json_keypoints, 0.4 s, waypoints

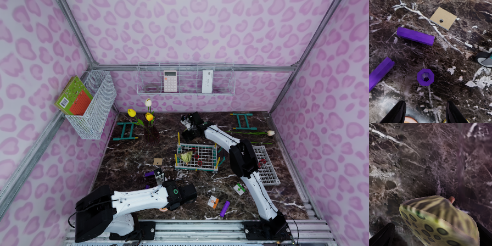R 522 38 48, 48 32 -82, 65 -75 8, 89. L 174 171 84, 56 32 -77, 49 -87 0, 46. Camera -81 59 886, 63 1 -77, 0 -100 -1
{"right": {"points": [464.8, -0.5, 146.4, 486.5, 79.1, 43.7, 557.4, -3.0, 52.7]}, "left": {"points": [106.5, 133.0, 175.6, 189.8, 142.4, 83.6, 157.4, 199.7, 83.6]}}

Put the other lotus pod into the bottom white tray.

{"right": {"points": [478.8, 11.2, 122.2, 501.6, 90.2, 19.1, 574.3, 9.3, 31.3]}, "left": {"points": [106.6, 132.8, 175.7, 189.8, 142.5, 83.8, 157.6, 199.1, 83.7]}}
